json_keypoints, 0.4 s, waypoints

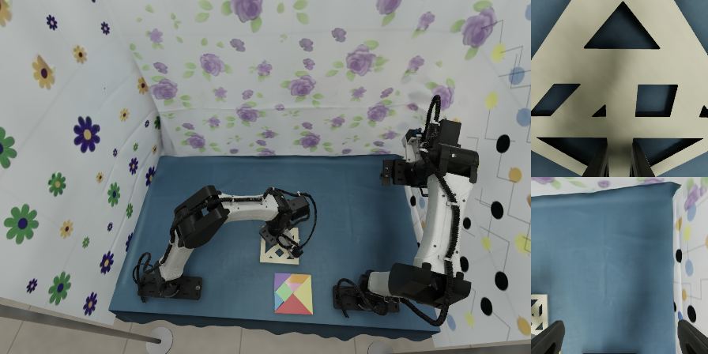R 269 -357 314, 45 0 -89, -2 -100 -1, 94. L 183 -20 17, -1 1 -100, -71 71 2, 19. Camera -185 -10 967, 55 4 -83, 6 -100 0
{"right": {"points": [214.6, -357.1, 421.3, 269.8, -299.9, 314.9, 268.0, -413.8, 313.7]}, "left": {"points": [185.0, -21.2, 136.9, 169.6, -6.1, 17.3, 197.2, -33.7, 16.6]}}

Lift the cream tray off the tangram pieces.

{"right": {"points": [214.5, -357.0, 421.5, 269.7, -299.8, 315.0, 267.9, -413.7, 313.9]}, "left": {"points": [184.7, -21.5, 143.6, 165.0, -2.9, 23.5, 204.0, -41.8, 23.7]}}
